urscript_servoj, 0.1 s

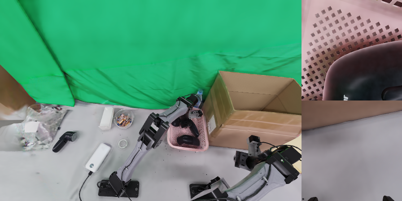R joints -62 49 51 -72 -13 -43, 120 -360 160, 37 -17 -91, -29 -96 6, 67. L joints -42 142 127 -62 8 34, 384 -141 33, 8 -23 -97, -97 -22 -3, 69. Camera -66 78 817, 63 1 -78, 4 -100 1
servoj([-1.0799, 0.8533, 0.8970, -1.2607, -0.2313, -0.7530]) # right
rq_move(68) # right
servoj([-0.7317, 2.4780, 2.2145, -1.0773, 0.1316, 0.5972]) # left
rq_move(63) # left

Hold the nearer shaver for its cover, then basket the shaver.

servoj([-1.0784, 0.8471, 0.8922, -1.3650, -0.2291, -0.7505]) # right
servoj([-0.7319, 2.4751, 2.2100, -1.0667, 0.0988, 0.5853]) # left
rq_move(50) # left
